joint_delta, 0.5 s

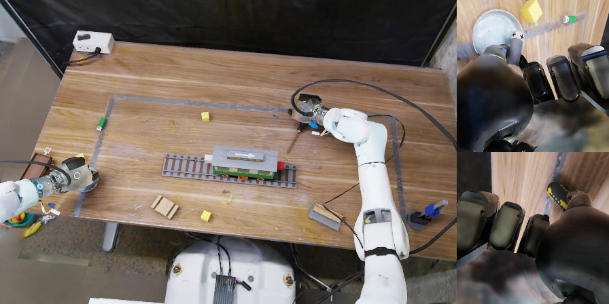R joints -17 -23 -18 -63 -126 51 -10, 720 -211 50, 31 -18 -93, -57 -82 -4, 41, tips 33 -132 245, 35 -184 246, 32 -137 144, 51 -142 133, 63 -144 118. L joints 114 84 -28 -88 81 -21 31, 423 501 50, 41 31 -86, 70 -71 8, 14, tips -38 153 232, -39 176 232, -17 148 143, 1 156 132, 19 161 122. Camera 32 1 1135, 43 4 -90, 9 -100 0

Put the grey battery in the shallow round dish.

R500500500500500500500503t500499500i500501500 L495506516506496510503491i500500500
